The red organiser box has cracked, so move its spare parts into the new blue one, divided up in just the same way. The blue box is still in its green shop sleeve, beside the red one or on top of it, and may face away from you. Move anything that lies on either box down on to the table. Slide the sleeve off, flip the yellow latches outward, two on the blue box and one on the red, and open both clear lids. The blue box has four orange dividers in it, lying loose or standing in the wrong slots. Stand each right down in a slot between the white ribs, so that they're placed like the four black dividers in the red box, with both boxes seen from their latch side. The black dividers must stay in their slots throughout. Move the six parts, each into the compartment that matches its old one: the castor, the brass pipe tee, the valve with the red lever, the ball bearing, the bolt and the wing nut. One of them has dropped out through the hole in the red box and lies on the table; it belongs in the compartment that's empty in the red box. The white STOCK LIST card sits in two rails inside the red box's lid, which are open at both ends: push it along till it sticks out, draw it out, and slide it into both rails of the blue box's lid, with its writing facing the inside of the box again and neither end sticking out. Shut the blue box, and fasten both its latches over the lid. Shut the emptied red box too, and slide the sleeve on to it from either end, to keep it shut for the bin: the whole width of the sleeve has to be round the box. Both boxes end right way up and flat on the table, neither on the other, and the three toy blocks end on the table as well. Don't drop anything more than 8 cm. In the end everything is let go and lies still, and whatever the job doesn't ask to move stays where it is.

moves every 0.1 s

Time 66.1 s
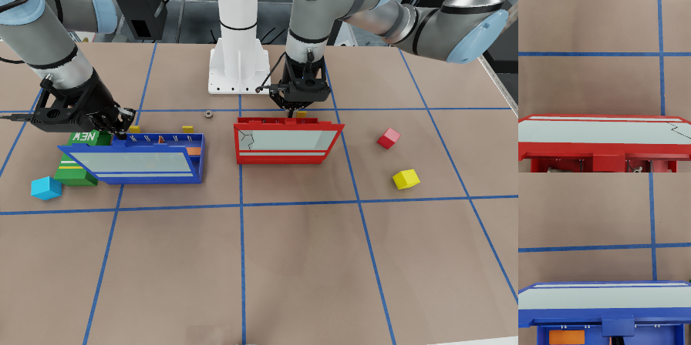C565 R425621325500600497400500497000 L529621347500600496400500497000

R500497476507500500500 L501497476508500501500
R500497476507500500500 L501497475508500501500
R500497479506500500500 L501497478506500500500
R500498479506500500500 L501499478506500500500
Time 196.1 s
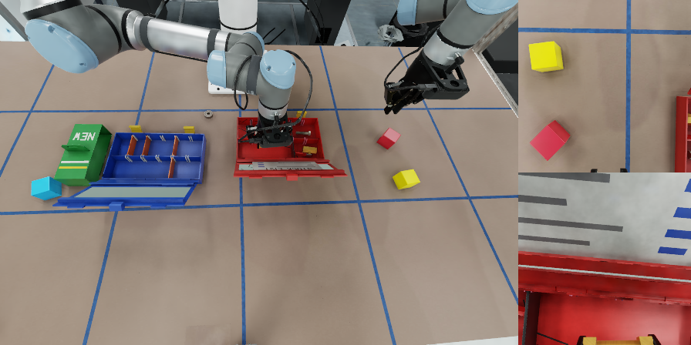C565 R518662349500600501401500487059 L607627360500600500400500496024

R500498498
R500498499
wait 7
R484499492
R447495476
R410490463
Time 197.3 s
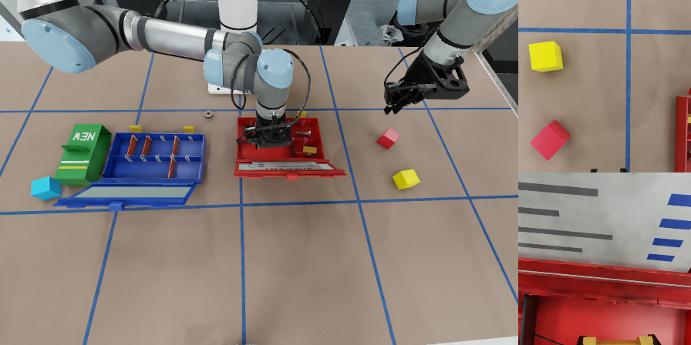C565 R514661346501600500401501487059 L607627360500600500400500496024

R398489461
R417490470
R443493481
R468497490
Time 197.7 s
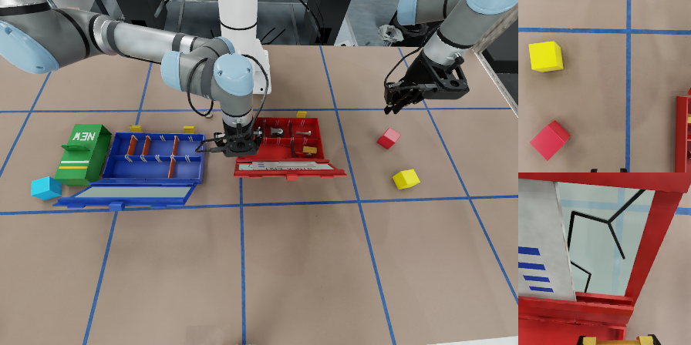C565 R494658338501600500401501487059 L607627360500600500400500496024

R483499496
R492501498
hold
R503502501
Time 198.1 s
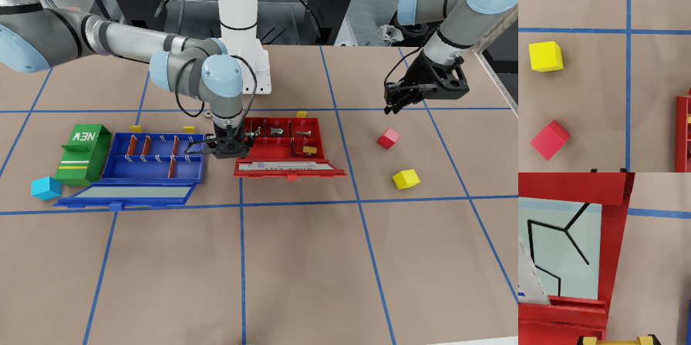C565 R490658337500600501401500487059 L607627360500600500400500496024

R506501502
R506501502
R506501502
R506500502
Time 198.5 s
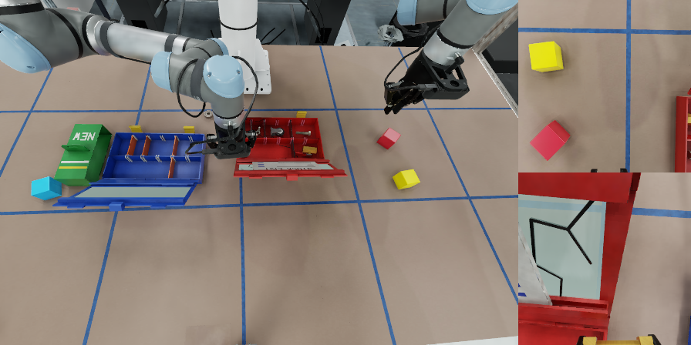C565 R490658337500600501401500487059 L607627360500600500400500496024

R504500501
hold
hold
hold
